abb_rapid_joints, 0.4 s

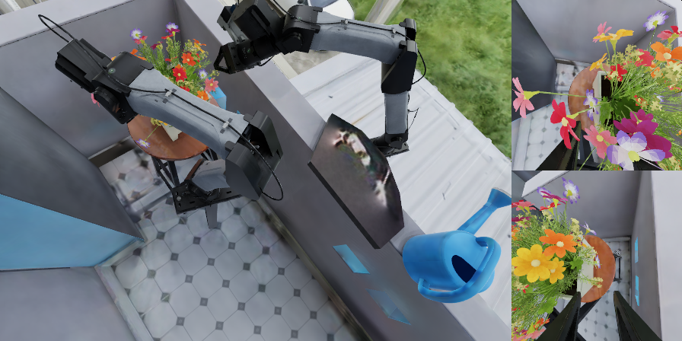R joints 61 125 120 -44 6 41, 294 192 200, 41 52 -75, 39 -84 -37, 45. L joints 44 63 60 -61 23 10, 223 432 205, 56 -1 -83, 39 -88 27, 46. Camera -199 342 769, 28 -23 -93, -30 -94 15
T_ROB_R: MoveAbsJ [61.2,125.3,119.8,-43.5,6.5,41.4], vmax, fine, tool0;
T_ROB_R: g_MoveTo 45.2;
T_ROB_L: MoveAbsJ [43.7,62.9,59.7,-61.5,23.3,10.1], vmax, fine, tool0;
T_ROB_L: g_MoveTo 45.7;

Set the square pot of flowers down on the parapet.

T_ROB_R: MoveAbsJ [65.1,134.9,126.6,-36.0,11.3,45.8], vmax, fine, tool0;
T_ROB_R: g_MoveTo 45.0;
T_ROB_L: MoveAbsJ [43.1,60.8,52.7,-54.4,25.1,7.1], vmax, fine, tool0;
T_ROB_L: g_MoveTo 45.0;
